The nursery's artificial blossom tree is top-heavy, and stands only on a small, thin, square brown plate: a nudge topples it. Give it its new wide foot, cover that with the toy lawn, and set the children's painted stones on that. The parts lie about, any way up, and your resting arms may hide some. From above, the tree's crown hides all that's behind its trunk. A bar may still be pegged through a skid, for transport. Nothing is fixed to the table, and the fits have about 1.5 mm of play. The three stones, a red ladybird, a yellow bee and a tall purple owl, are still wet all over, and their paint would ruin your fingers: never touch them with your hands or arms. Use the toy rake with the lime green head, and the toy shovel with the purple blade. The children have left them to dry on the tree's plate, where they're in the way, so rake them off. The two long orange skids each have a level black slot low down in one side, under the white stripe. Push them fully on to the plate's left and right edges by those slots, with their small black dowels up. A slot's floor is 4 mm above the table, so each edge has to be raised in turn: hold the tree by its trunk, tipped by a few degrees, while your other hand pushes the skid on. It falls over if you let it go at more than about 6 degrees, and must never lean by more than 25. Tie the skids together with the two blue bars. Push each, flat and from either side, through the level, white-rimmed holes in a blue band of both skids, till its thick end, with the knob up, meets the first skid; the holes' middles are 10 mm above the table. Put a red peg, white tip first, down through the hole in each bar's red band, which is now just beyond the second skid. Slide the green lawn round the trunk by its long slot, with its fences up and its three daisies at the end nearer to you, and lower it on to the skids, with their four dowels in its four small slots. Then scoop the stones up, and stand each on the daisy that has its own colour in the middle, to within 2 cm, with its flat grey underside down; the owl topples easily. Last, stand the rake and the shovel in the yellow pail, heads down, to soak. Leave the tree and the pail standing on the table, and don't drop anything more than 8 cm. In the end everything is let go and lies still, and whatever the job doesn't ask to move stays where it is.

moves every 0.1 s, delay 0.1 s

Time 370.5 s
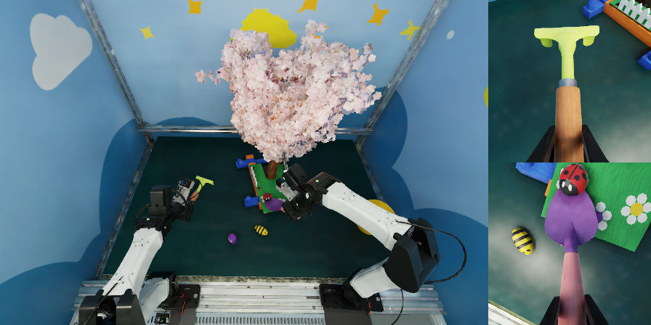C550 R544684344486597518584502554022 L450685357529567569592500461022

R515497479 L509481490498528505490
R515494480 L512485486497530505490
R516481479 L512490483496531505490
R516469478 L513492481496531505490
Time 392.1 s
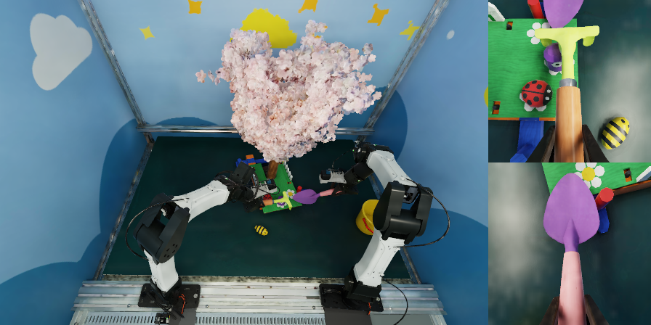C550 R592688371463593501505501600022 L521690359563577514524498403022

R504489488497497502490 L504482501
R499497487496498502490 L502487499
R498498490497498502490 L502487499
R498498492498499502490 L503484500
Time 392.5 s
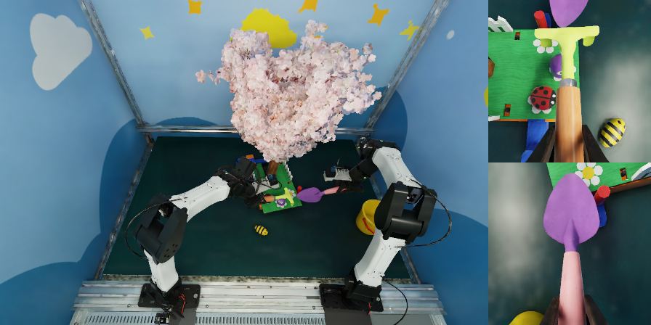C550 R595684370464593500504501600022 L522686360562577513524497403022

R498498493498499502490 L504482501
R498498494498499502490 L504484501
R499498495 L504487501
R499498497 L503490501
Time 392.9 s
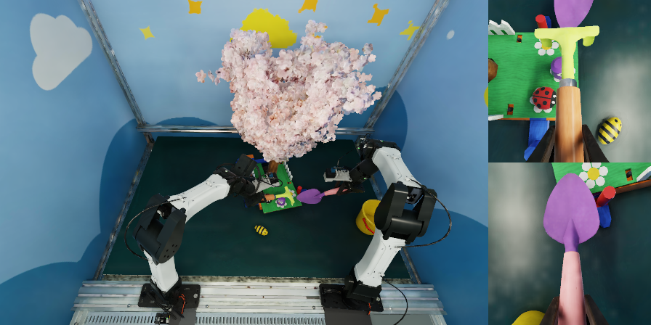C550 R594684369464593498503503600022 L522683360562577513524497403022

L504492501
L504491501
R498499501 L504491502503499499490
R499499501 L504492502
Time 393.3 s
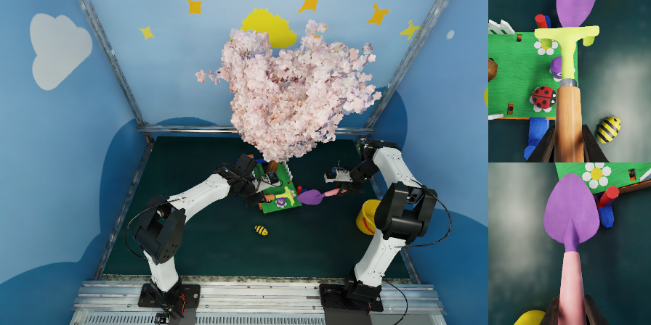C550 R595684368463593497503504600022 L522683360562577513524497403022

L502494502
L502497502
L502499502
hold
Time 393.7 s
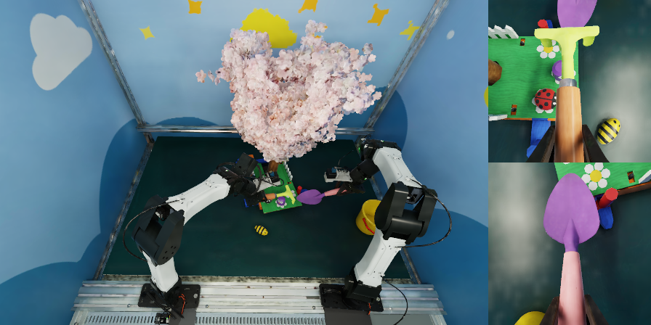C550 R594684368462593498503504600022 L522681360562577515525498403022

hold
hold
hold
hold
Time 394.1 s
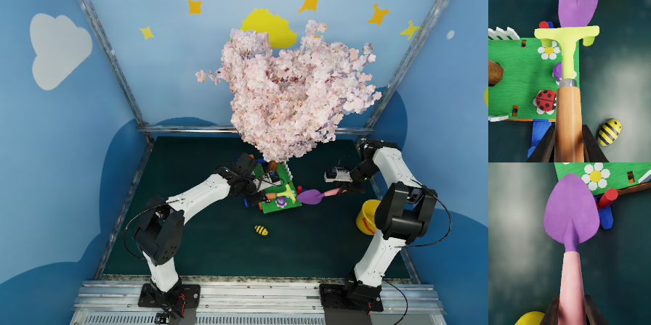C550 R594684368462593498503504600022 L523681360562577515525499403022

hold
hold
R501501486501498500490 L488497496
R503502472501497500490 L477493493
R500502459501495500490 L465491488
